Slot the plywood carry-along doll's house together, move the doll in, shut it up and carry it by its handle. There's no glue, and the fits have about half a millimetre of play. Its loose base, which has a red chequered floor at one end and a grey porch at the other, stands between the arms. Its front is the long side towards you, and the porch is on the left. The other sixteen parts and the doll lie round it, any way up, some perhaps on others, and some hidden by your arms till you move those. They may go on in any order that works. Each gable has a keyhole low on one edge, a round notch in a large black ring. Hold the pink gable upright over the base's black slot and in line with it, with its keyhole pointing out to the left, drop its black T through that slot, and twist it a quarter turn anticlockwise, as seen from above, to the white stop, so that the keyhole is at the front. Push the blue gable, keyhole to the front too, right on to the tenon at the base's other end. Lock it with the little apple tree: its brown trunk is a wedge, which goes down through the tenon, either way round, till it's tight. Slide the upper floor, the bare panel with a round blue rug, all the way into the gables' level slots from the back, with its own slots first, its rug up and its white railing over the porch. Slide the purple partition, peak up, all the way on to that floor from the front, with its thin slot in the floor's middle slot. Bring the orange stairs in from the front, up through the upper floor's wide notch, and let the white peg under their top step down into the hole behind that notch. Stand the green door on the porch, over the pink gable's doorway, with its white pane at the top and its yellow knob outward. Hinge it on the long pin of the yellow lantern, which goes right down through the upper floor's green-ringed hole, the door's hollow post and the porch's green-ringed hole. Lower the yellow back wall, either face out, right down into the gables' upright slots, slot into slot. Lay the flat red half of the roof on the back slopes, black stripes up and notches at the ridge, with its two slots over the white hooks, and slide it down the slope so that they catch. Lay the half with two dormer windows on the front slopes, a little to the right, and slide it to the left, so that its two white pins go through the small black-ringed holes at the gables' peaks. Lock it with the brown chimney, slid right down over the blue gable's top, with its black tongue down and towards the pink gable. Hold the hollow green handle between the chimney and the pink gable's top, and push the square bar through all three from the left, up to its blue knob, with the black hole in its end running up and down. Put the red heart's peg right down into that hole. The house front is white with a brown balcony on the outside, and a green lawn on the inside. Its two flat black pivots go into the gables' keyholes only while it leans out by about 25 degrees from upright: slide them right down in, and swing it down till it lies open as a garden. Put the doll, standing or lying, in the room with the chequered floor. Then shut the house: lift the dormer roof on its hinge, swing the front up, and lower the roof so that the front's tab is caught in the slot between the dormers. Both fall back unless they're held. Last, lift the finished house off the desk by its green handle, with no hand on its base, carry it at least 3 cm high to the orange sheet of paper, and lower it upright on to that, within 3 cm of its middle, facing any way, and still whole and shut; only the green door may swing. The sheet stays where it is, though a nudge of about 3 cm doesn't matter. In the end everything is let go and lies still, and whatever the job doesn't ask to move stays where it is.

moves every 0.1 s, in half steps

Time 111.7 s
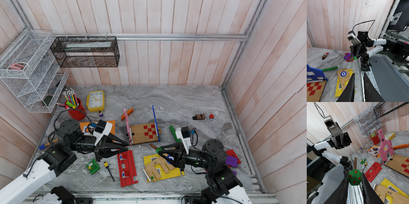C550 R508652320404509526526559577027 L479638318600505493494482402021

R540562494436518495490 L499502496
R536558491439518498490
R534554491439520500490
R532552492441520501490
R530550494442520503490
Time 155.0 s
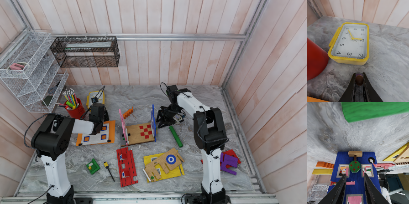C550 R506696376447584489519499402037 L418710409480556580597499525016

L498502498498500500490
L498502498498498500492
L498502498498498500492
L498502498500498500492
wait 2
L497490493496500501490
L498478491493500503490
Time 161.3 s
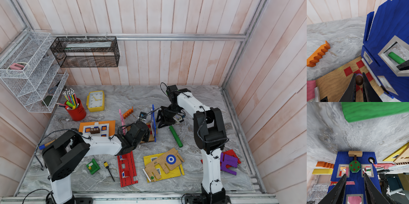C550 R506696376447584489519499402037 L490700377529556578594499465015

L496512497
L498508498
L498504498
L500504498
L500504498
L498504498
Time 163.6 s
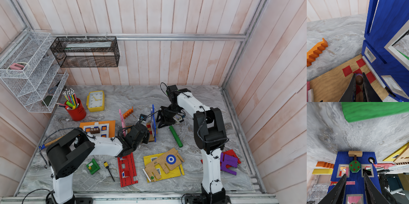C550 R506696376447584489519499402037 L489704377530555578593499464015

L496504497
L496504499
L496504499
L496504499
L498504498
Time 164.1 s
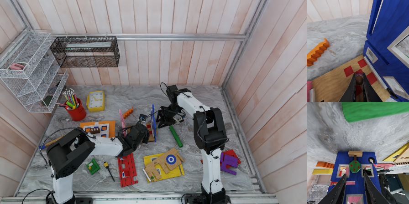C550 R506696376447584489519499402037 L489704378529555579594500466015

L498504498
L500504498
L500504498
L500504498
L500506498
L500508498
L500508498
L500508498
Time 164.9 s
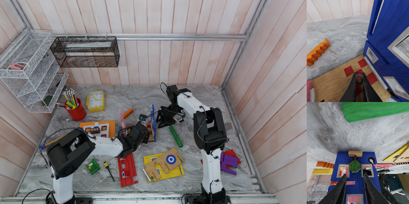C550 R506696376447584489519499402037 L489704378528554579594500466015

L500508498
L500508498
L500508498
L500508498
L501508496
L499508496
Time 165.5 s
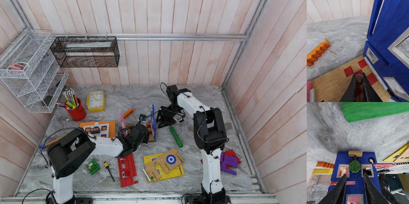C550 R506696376447584489519499402037 L489704378528554579594500467015

L499508496
L499508496
L499508496
L498508498
L498508498
L498502500500500500516
L500498502500498498516
L500498502500500500513
L505474507505498495500
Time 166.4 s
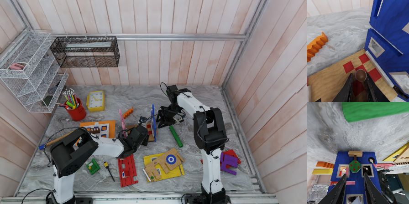C550 R506696376447584489519499402037 L488709376526558577594502466030

L510460512510498492500
L510460512510500492500
L508462512508498491500
L510460512508498491500
L510462510508500491500
L510462510508500491500
L510464510508500491500
L510464510508500491500
L508470510507500493500
L509478508505500495500
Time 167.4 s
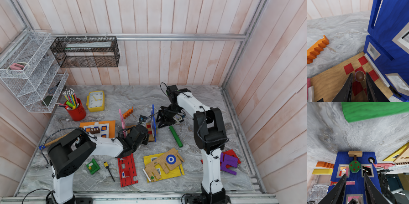C550 R506696376447584489519499402037 L488706377528556578594501466030

L507486505
L505492505
L502496502
hold
hold
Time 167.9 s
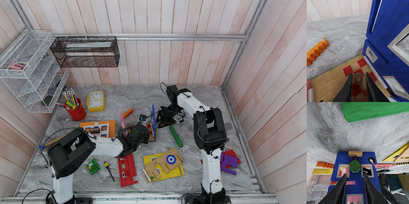C550 R506696376447584489519499402037 L489705378529555579594500466030

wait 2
R508486491503498496500 L495494485
R518472483505496495500 L488488469500498502500
R523476454508492491505 L481482460
R528480428510488490505 L473490452497496505500
R526488430513488488500 L470506457494496509500
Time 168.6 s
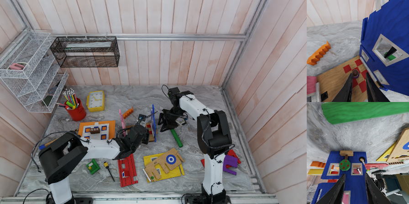C550 R510694368449585488521499402041 L490697374532551580594497465030

R521498435513488488500 L465518460491494513500
R515508436513486488500 L463520462491494513500
R513516425511484486500 L463518458491494513500
R510510447510488490500 L466520467492494511500
R508506449513488488500 L468518467492494511500
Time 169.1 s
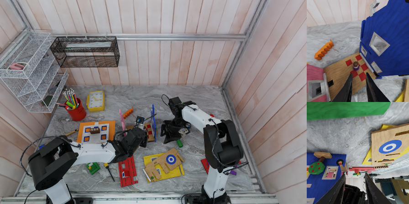C550 R513696354455588486527499404041 L488694369531552580594497465030

R509508445511486486500 L464520466491494513500
R509512424509484484500 L461520460489494512500
R508506438507488485500 L464520464491494513500
R499500441510484482500 L452528454487490512500
R491494441511482478500 L442538444483488513500
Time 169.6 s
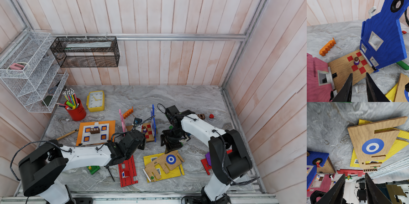C550 R513698341463592485536500407041 L486691364530553579594496466030

R488494436511480478500 L437544439481488513500
R481492453508484479500 L439544445481488513500
R478494475507488483500 L445546457483488513500
R476496489507490485500 L448550463485490513500
R475492501507492487500 L454548466487490514500
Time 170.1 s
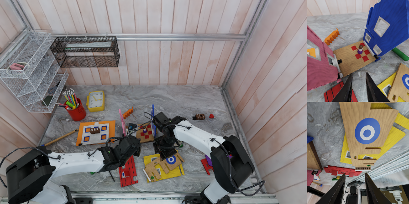C550 R506696331473595486550502413041 L479694355527560576595494470030

R479496504506494489500 L457544471489492512500
R489502504504498491500 L465536479491494513500
R496508499502500492500 L467534483494494511500
R498514500500500492500 L469532484493496513500
R498518500499498494500 L467532481493496513500
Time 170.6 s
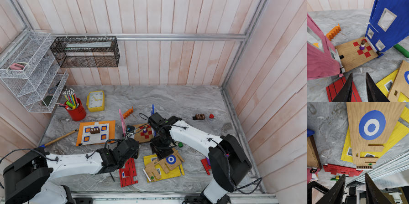C550 R504696331474596487552502414041 L477696353526561575596494472030

R496522499499496494500 L467532479495496513500
R496524499501496494500 L469532480495496513500
R496520497 L471534484495496513500
R500518498 L472530488496496511500
R502514500 L471530490496496511500
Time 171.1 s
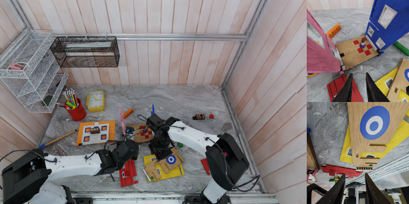C550 R503697330475596486553502415041 L476696351526562574596494471030

R504514501 L471528490496496511500
R504512499 L475526491496496511500
R504512499 L479522494496496509500
R504512499 L485516495496496507500
R504508501 L491512496
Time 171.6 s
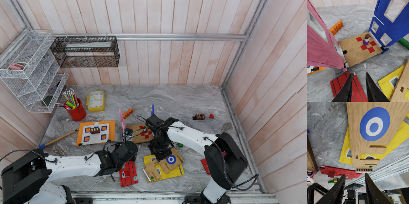C550 R503699330477596486553501416041 L473699350522564574596497473030

R504504501 L494508499
L496506499
L500506498
L500504498
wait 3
R491514504503502505500
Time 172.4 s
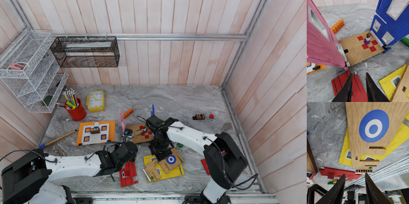C550 R503699330478597486553500415041 L472699350521565573596498474030

R484530509505502507500
R484544507505502505500
R482544507
R485538505
R486526507
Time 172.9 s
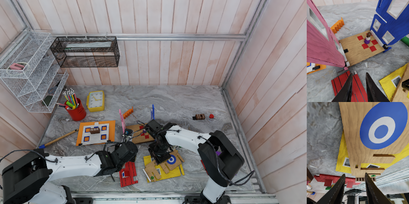C550 R503707330477596487553501415041 L472699350521565573596498474030

R491520506502500502500
R493518503
R496520499
R496516497
R496514497498498500500
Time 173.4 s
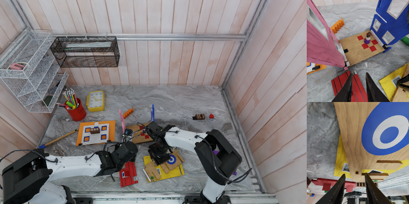C550 R502711330477596488552502415041 L472699350521565573596498474030

R496514497
R499516496496498497500
R499512496
R499508496
hold
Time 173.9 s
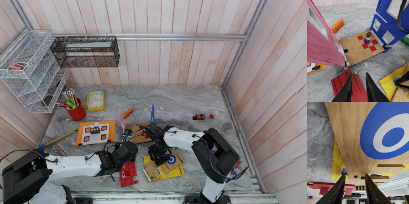C550 R502713329478597486553500415041 L472699350521565573596498474030

hold
hold
R498500500500500502473
R498500500500500500473
R498500500500500500485
R498500498500500500490
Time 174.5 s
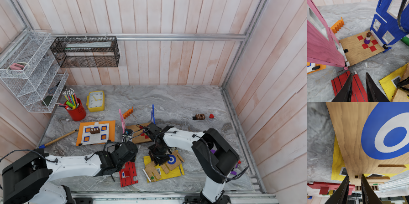C550 R502713329478597487553500415024 L472699350521565573596498474030

R500500500500500500490
R500500500500500500490
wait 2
R508478491496500497490 L491484492504504509500
R516458483491500494490 L483468484507508518500
R522420480493500495490 L476438477518516524540
R522384482 L474406477528524526540
R533358480507498504490 L472392478535528529540
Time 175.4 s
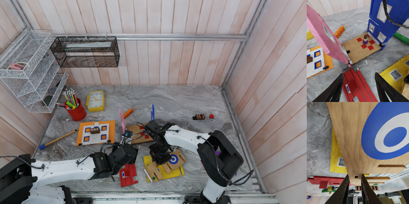C550 R504704327480597484553497415024 L471690346523561576594508466074

R549352471513498507490 L464400477538528534524
R572370453519498508490 L458416475537528540514
R586384446525498507490 L456426477537528542500
R570396465535496509490 L455432479536526544500
R552406484541494510490 L459432482536528544500
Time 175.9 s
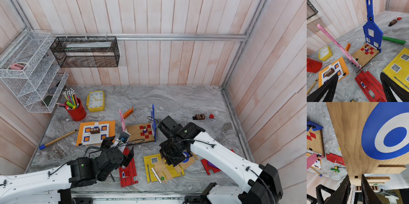C550 R514679320470595501553518417024 L466672341528546584583533454093

R523406509545492511490 L465432483536528544500
R504398529550492514490 L468432486536528544500
R486378542556492517490 L474430489537530542500
R476364548559494522490 L479430492535530542500
R468352551560496524490 L485424495535532540500
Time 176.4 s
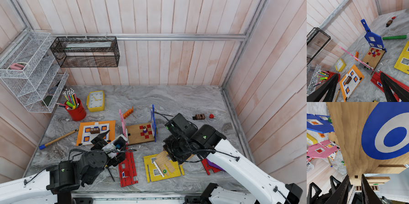C550 R513661324462589524554543427024 L462658339535534587564560451093

R465344554562498527490 L493420495535532538500
R459334555563498531490 L499406496538534534500
R456330557563500533490 L505394497541534531500
R450328557562502537490 L507388497544534527500
R445330561562502539490 L511384498544534525500
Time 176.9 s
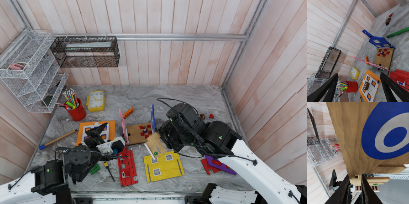C550 R505636331448571548546571446024 L460644339542525587539582458093

R431332568561502541490 L510380500547532521500
R451370553547504532490 L511404496536526511500
R442364556548504536490 L511404496537524509500
R440380555544504533490 L511414496533522507500
R431382562546502536490 L508412502532518502500
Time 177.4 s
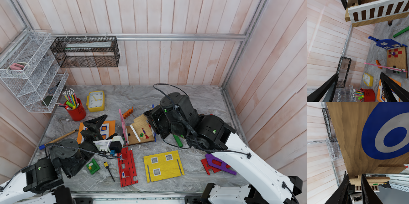C550 R494622339440554560536584461024 L461633340549516586524592469093

R428390563544502533490 L508414502529516498500
R445400552539502530490 L508426500524514494500
R452412548533502527490 L508436502520510492500
R459420541530502524490 L505446505514508491500
R464428538528502524490 L506454509512506492500
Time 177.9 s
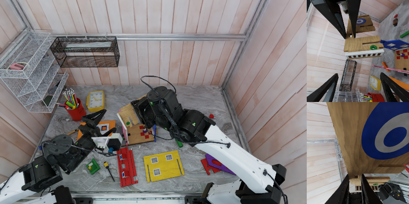C550 R482618349437542565530591470024 L461626342552510585521595477093

R471434535526502522490 L504456509510504492500
R480436529525502519490 L505456503510506490500
R487444524521502516490 L502454498511506488500
R490452520518502514490 L501454496511506488500
R492460519516502511490 L501454494511506488500
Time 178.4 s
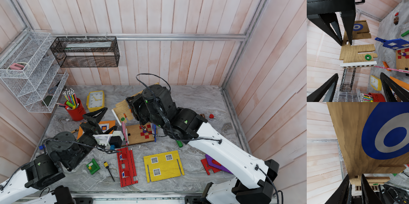C550 R477617352435537566527593474024 L461627344551510585520595477093

R492464519515502509490 L501456494511506488500
R492466519515502509490 L501456494511506488500
R492468519515502509490 L501462496508506489500
R495462515514502511490 L503476496505504493500
R499458514514502511490 L502488498
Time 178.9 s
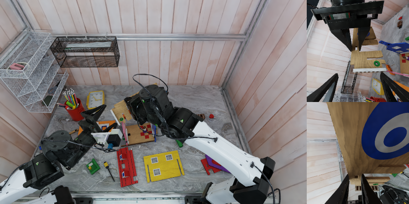C550 R476619354435538566528592474024 L462622344553505585524595480093

R500458512514502511490
R500458510514502511490
R500456510514502511490
R500456510514502511490
R500460510514502511490
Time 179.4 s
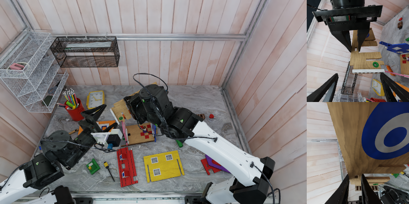C550 R475618354435537566527593475024 L462621343554504584524595480093

R502466509513502509490
R503474507509502506490
R505484503
R504490499
R505494497
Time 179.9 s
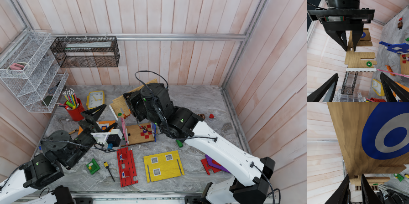C550 R475614356435531569524595480024 L462621343554504584524595480093

R505494497
R503494496
R503494496
R503496496
R503496496
R503496496
R503496496
R500498498
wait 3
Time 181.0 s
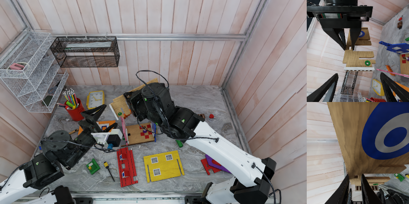C550 R475613355434530569523595480024 L462621343554504584524595480093

hold
R500504500
R500504500
L501500504
L502500509
L504498513
L505494515
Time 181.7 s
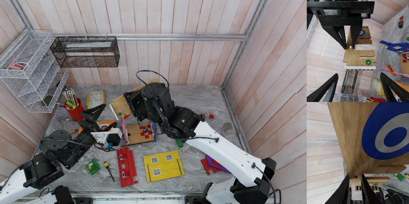C550 R475614355434531569524595480024 L462621344553505585524595480093

L509494514
L513492515
L512488513503504495500
L511484514505504495500
L511486514505502495500
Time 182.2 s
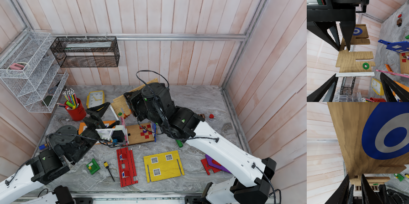C550 R475614355434531569524595480024 L464624348552508585521595478093

L511484514505502495500
L510484510505502495500
L507484507505502495500
L504484503505502495500
L502482500505502495500
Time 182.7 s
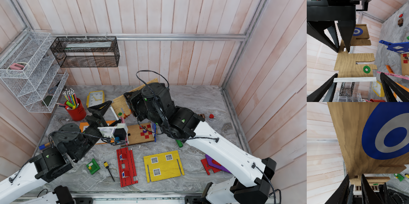C550 R475614355434531569524595480024 L465624350552508585522595478093

L502484500503502495500
L502486500503502495500
L502488502
L502494500
hold
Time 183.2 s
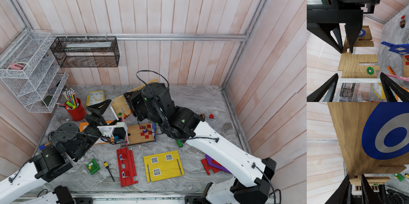C550 R475614355434531569524595480024 L465622350553505585523595480093

hold
hold
hold
L500502500500500500463
L500502500500500500463
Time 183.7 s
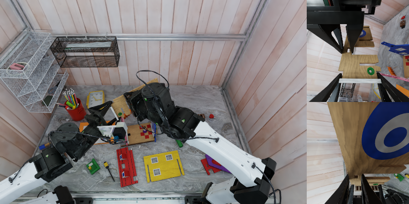C550 R475614355434531569524595480024 L465622350553505585524595480076

L500502500500500500480
L500500500500500500489
L500500500500500500489
L500500500500500500489
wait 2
R498502500498498500518
R498502500498498500518
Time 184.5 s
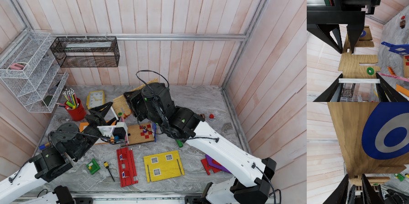C550 R475614355434531569523595480034 L465622350553505585524595480068

R500504500498500500514
R500506500
R512502490498502498500 L500502500
R524498480499504496500 L502504498500502502490
R543516470498512491500 L506508499493506503490
R556534466499520485500 L512512500489510504490
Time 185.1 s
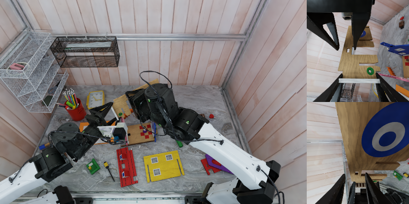C550 R479613353436531570524595480042 L466623350554506584523595478068

R549566471498524481500 L516510511481514504490
R538588485498524479500 L518504520475518503490
R529594496498524479500 L518500522471518502490
R522592502500524482465 L518502524467520502490
R518580502501522484465 L515508525463520501490
